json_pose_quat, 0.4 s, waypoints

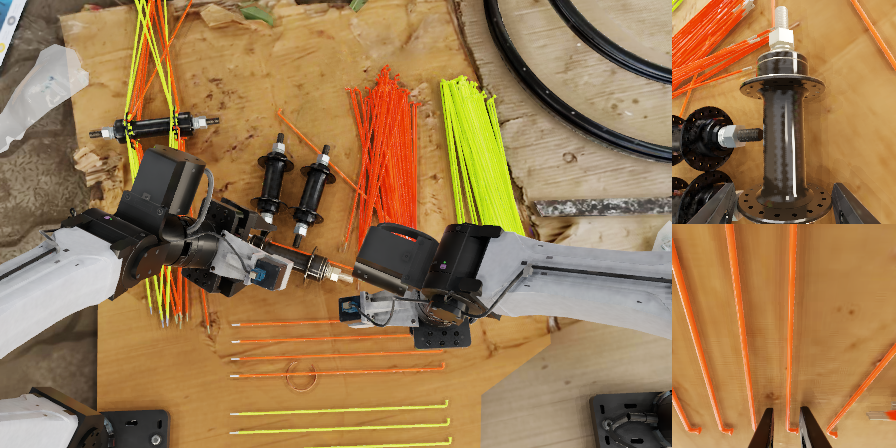R 139 -69 13, 0 -2 -100, 100 1 0, 19. L 230 147 35, 13 -61 -78, -85 34 -41, 63. Camera 4 54 802, 32 -1 -95, -3 -100 0
{"right": {"position": [0.139, -0.069, 0.013], "rotation": [0.004, 0.705, 0.709, -0.007], "gripper": 0.019}, "left": {"position": [0.230, 0.147, 0.035], "rotation": [0.107, 0.479, -0.812, 0.315], "gripper": 0.063}}

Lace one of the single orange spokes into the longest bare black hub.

{"right": {"position": [0.139, -0.071, 0.012], "rotation": [0.004, 0.708, 0.706, -0.006], "gripper": 0.009}, "left": {"position": [0.230, 0.148, 0.034], "gripper": 0.054}}
